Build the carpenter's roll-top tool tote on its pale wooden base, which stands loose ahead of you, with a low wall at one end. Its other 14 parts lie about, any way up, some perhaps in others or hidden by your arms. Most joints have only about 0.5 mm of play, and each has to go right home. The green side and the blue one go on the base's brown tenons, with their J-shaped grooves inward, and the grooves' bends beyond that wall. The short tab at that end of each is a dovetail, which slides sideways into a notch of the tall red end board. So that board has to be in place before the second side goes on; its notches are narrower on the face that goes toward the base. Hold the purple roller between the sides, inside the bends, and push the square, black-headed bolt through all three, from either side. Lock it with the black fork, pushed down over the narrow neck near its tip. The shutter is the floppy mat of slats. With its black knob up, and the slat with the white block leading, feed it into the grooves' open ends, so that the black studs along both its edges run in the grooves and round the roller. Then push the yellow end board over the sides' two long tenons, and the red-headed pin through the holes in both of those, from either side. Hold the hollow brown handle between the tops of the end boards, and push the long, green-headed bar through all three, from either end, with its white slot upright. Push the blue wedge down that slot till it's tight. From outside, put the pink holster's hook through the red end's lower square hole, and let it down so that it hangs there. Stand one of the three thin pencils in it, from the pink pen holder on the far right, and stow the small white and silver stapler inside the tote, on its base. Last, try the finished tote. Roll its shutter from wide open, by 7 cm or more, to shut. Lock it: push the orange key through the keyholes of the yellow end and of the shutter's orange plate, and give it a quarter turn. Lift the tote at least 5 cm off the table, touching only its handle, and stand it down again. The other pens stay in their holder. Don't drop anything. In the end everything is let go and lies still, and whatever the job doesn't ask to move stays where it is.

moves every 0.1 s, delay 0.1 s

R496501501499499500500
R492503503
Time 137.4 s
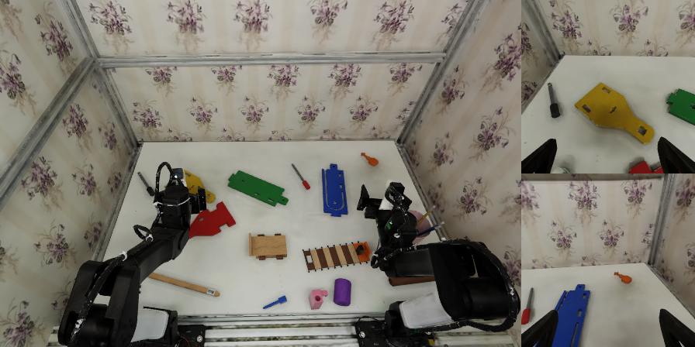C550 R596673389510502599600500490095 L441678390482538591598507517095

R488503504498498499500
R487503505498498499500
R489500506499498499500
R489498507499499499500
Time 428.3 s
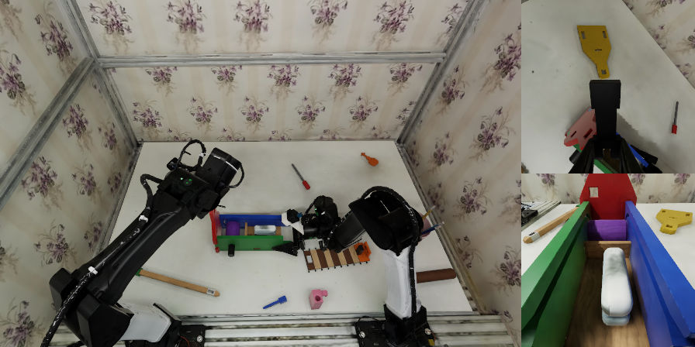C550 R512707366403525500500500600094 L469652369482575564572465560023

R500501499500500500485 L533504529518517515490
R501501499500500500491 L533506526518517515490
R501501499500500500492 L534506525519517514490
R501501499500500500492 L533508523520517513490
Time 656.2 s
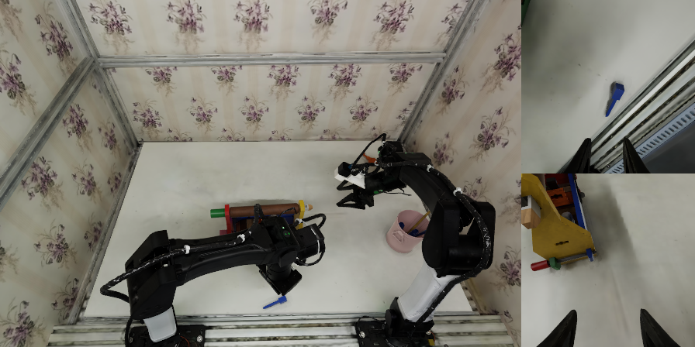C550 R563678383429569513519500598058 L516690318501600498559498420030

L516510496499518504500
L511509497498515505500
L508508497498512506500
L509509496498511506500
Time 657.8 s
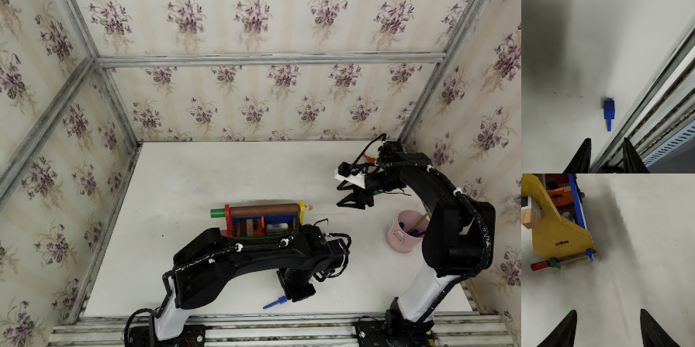C550 R563678383429569513519500598058 L521698317483598495536501407030

L501501497
hold
hold
hold
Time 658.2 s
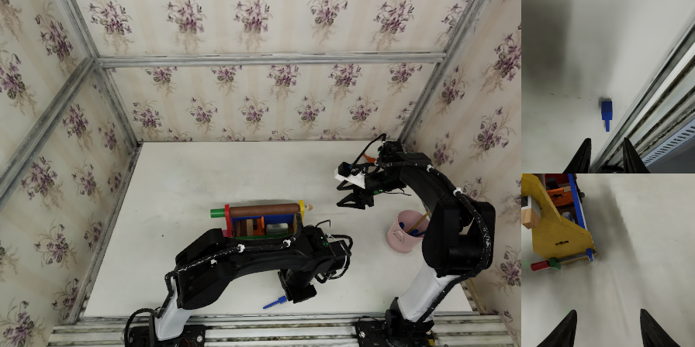C550 R563678383429569513519500598058 L521699316482598495535501406030

hold
L501510500
L501520500
L500527500
L499531500
L500529500
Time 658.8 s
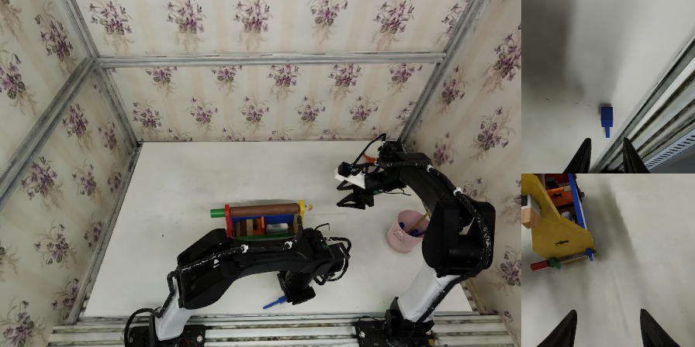C550 R564678383429569513519500598058 L520704316480598494535501406030

L502526501
L503522501501500497500
L503519501
L503514501
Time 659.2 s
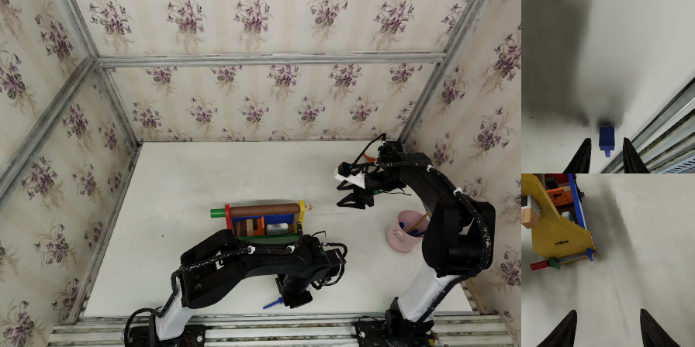C550 R564678383429569513519500598058 L520710316481598494535501406030

L502510501
L501507500
L500506500
L499505500
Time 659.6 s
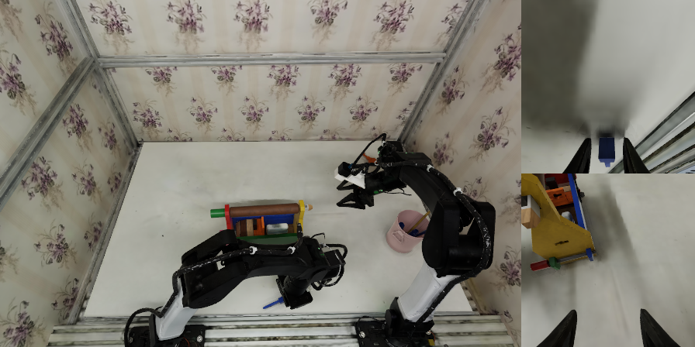C550 R564678383429569513519500598058 L521711316482598495535501406030

L499505500
L499504500
L500502500
L500501500500500500476
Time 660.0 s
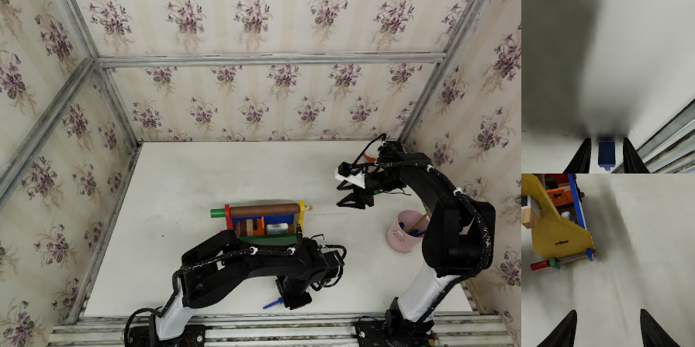C550 R564678383429569513519500598058 L520712316483598495535501406030

L500500500500500500476
L499500500499499500489
L500500500499500500493
L499500500499500500493
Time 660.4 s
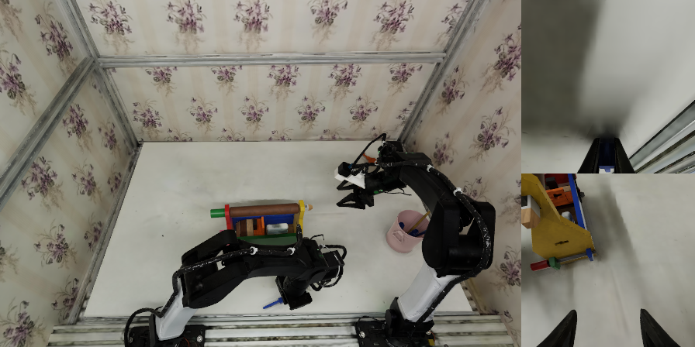C550 R564678383429569513519500598058 L521712316483598495535501406013

L499500500500499500493
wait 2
L499493500
L499486499
L500478499
L500470499
L502472500
L502477500
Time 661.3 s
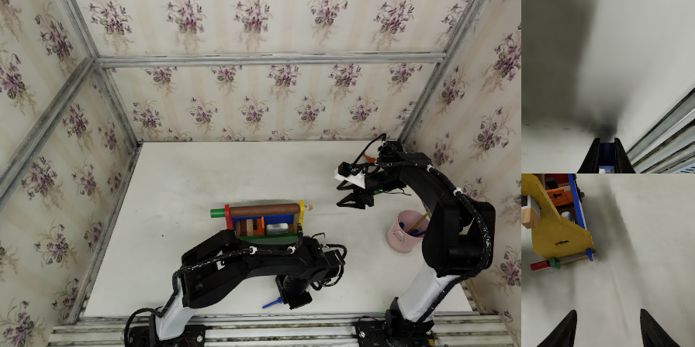C550 R564678383429569513519500598058 L520710316481598494535501406013

L500482500
L501482501
L502483501501499497490
L503483501501500497490
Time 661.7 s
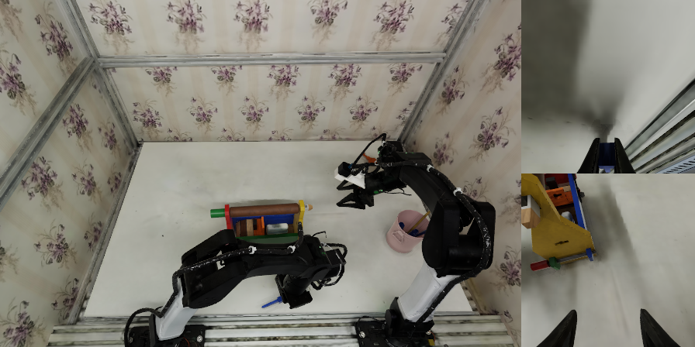C550 R564678383429569513519500598058 L520709316480598494535501406013

L504485501501500497490
L503489501
L501495500
hold
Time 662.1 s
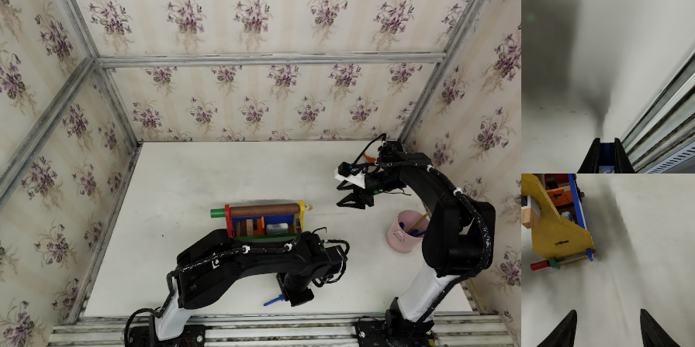C550 R564678383429569513519500598058 L521705316483598495535501406013

hold
hold
L500502500
L500502500
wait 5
L501491499500500498490
L501481497501500496490
L505464494502501489490
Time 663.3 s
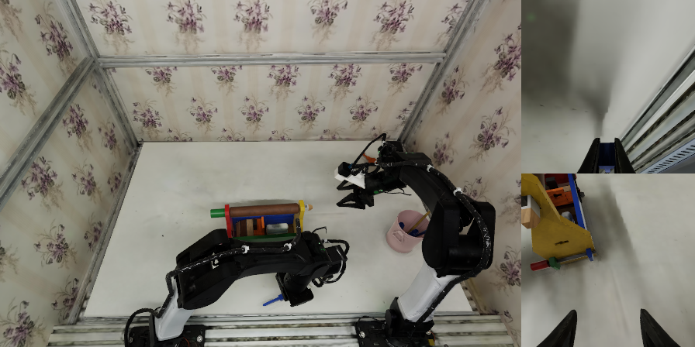C550 R564678383429569513519500598058 L520704316483598494535501406013

L509449492504503483490
L513442496505504478490
L514444500505504477490
L516450508505505477490
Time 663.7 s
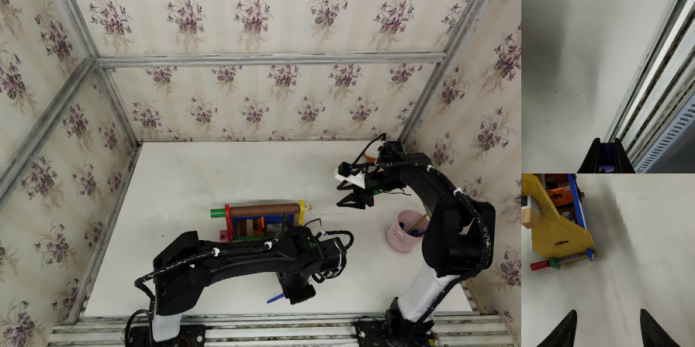C550 R564678383429569513519500598058 L523689314500600499534499406013

L520453513505506477490
L524453520506506475490
L526450527507506473490
L527449531507507472490
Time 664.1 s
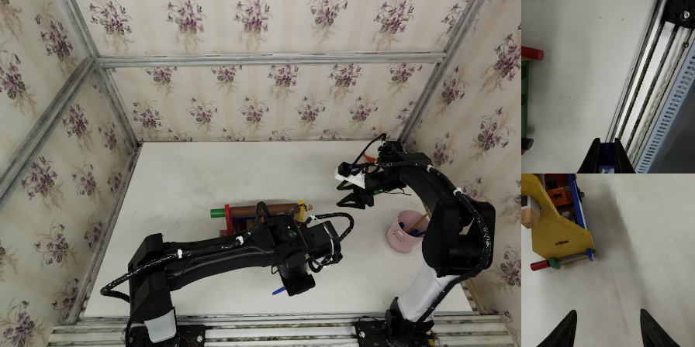C550 R564678383429569513519500598058 L526676317520598502530496405013

L528447533508508471490
L529448537509508470490
L529448539509509470490
L529448543510509470490
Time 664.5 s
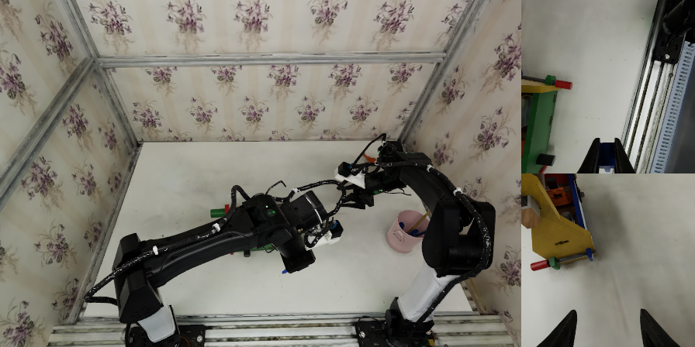C550 R564678383429569513519500598058 L531664327542591505527493404013

L530447545511510469490
L529449547511510468490
L528451549512510468490
L526456549512510470490
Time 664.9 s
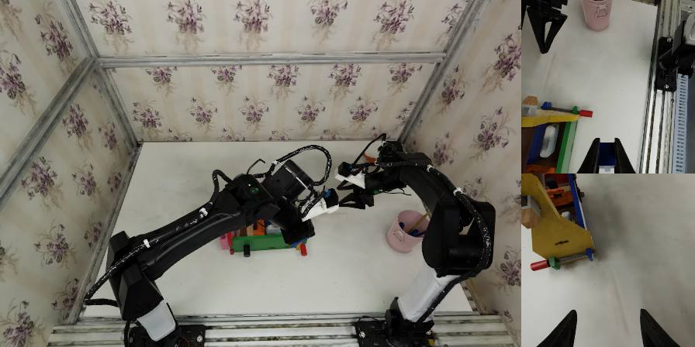C550 R564678383429569513519500598058 L535653341563577508523492403014

L525460548512510471490
L524469539511510476490
L520476537510509477490
L518478536510509478490
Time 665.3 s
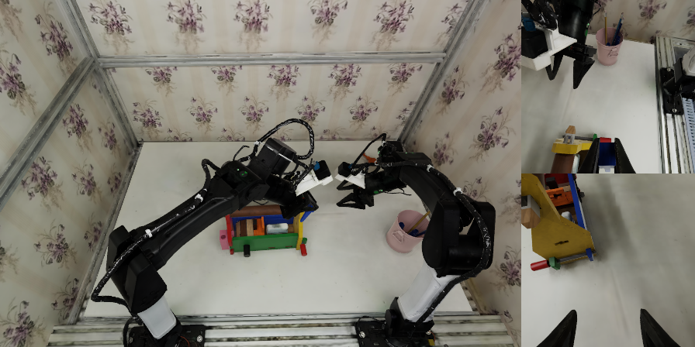C550 R564678383429569513519500598058 L538645355579560509517492402014

L514481530510507481490
L511489528509507483490
L509495523509507485490
L508497520508506487490
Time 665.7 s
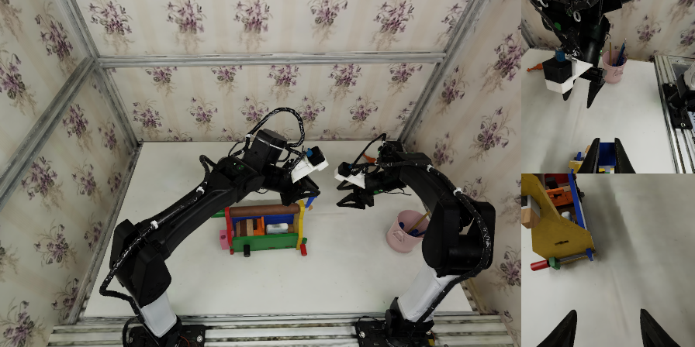C550 R564678383429569513519500598058 L539642363588548508513494401014

L505502518508505489490
L503502514508504490490
L502503512507504491490
L502501510507503492490
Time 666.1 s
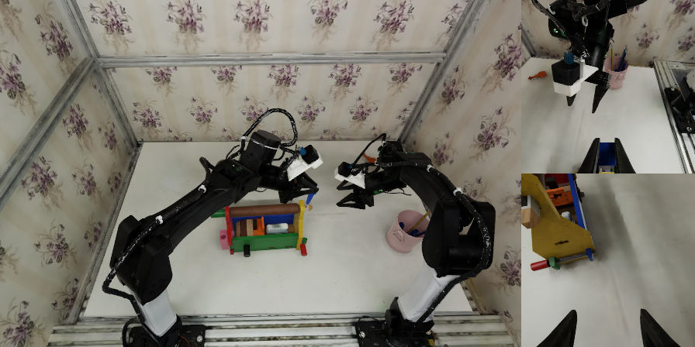C550 R564678383429569513519500598058 L539645366590543507511494401014

L502498509507503493490
L501498507507503494490
L500500506507503494490
L499501506507502495490
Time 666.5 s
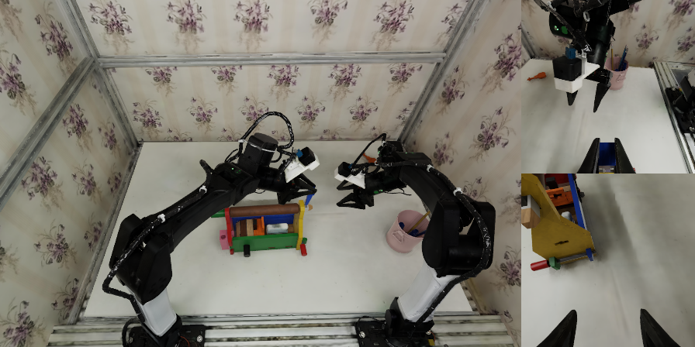C550 R564678383429569513519500598058 L538647367591540507510494401014

L500498505507502495490
L501492505507502495490
L501491505507502495490
L501490505507502496490
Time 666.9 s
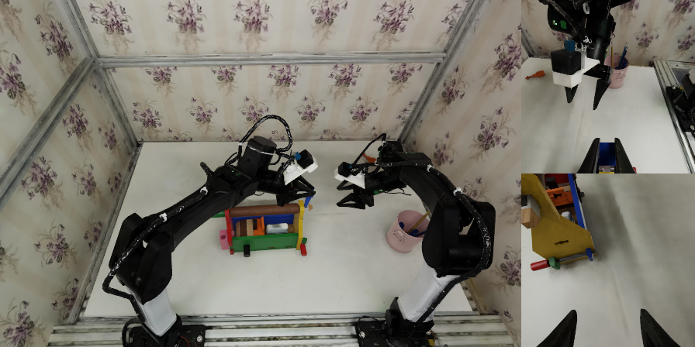C550 R564678383429569513519500598058 L538649367591540506509494401014

L501490505507502496490
L501491505507501496490
L501491505506501496490
L501493503505501497490
L501496501503501498490
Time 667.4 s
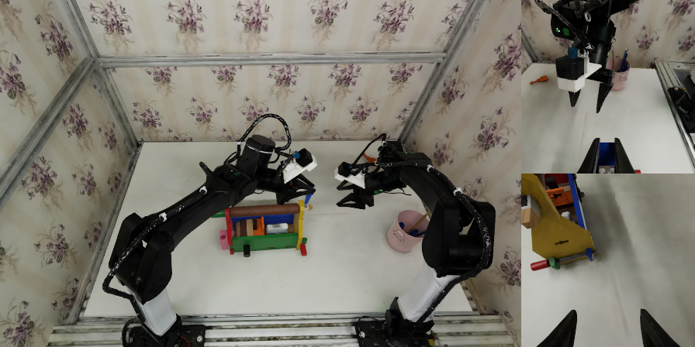C550 R564678383429569513519500598058 L538647368592538507509498400014

hold
hold
hold
hold
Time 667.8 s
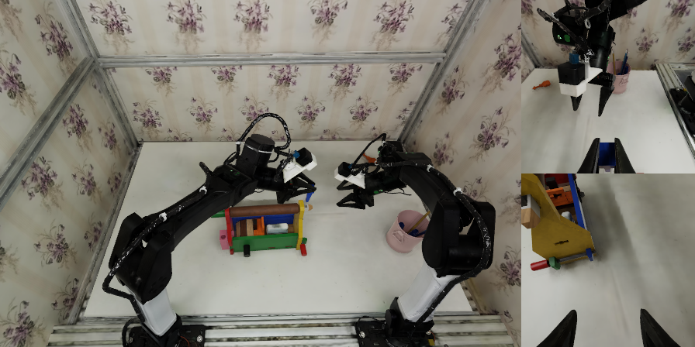C550 R564678383429569513519500598058 L538646368593536507508500400014

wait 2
L499503500
L498505500
L498507500
L498506500
L498504500
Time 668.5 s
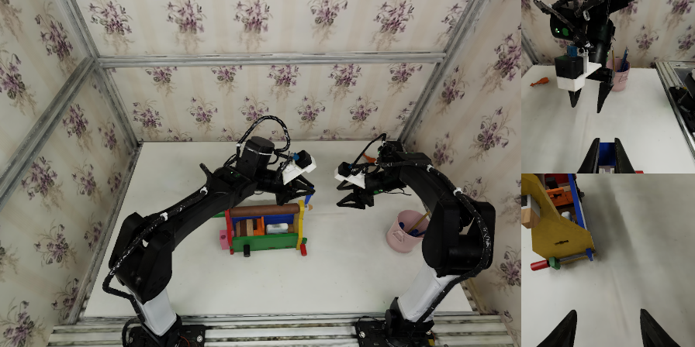C550 R564678383429569513519500598058 L538649368593537507508499400014

L498502500
L498501500
L499501500
hold
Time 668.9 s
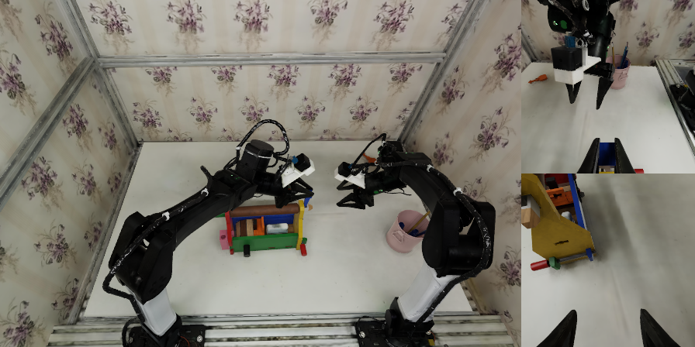C550 R564678383429569513519500598058 L538652368593537507508498400014

L499497500
L499495500
L499495500
L499496500
L499496500
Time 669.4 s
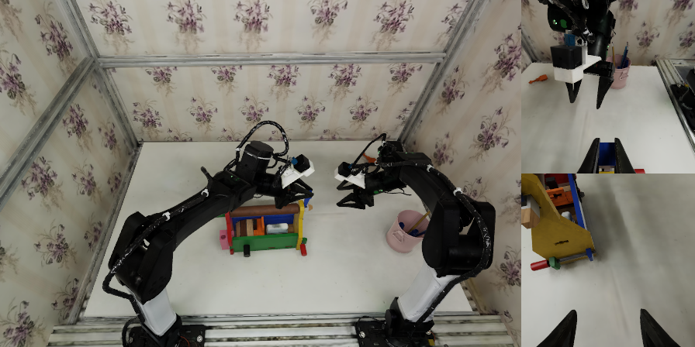C550 R564678383429569513519500598058 L538652368593537507508499400014

L499497500
hold
hold
hold
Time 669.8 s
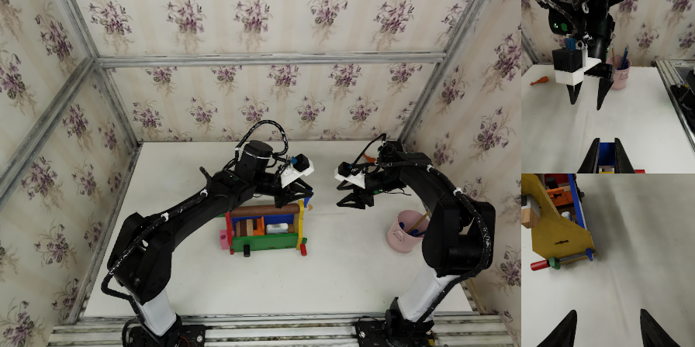C550 R564678383429569513519500598058 L537651368593536507508500400014

hold
L500502501
L500503501
L500505501
L500507501
L500509501
L500511501
L499520500498499502490
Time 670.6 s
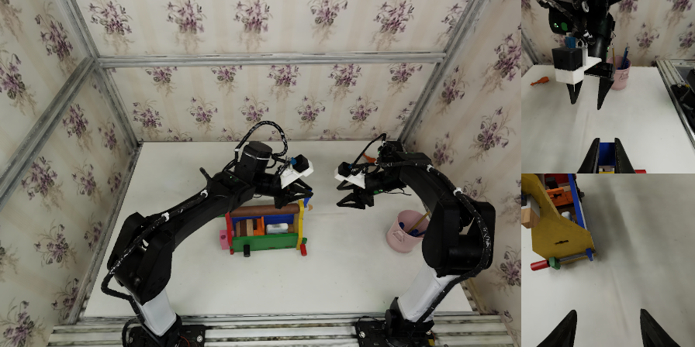C550 R564678383429569513519500598058 L537652368593536507508500400014

L498526499497498503490
L498529499496498504490
L499528499496498504490
L500528499495498504490
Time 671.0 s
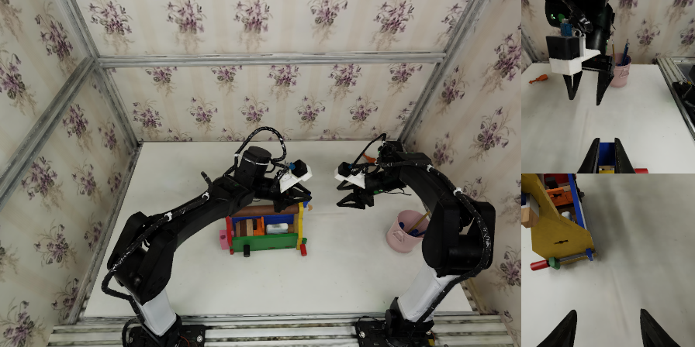C550 R564678383429569513519500598058 L537656368593535507508501400014

L500526499495498505490
L500526499495499505490
L501528499494499505490
L501528499494499505490
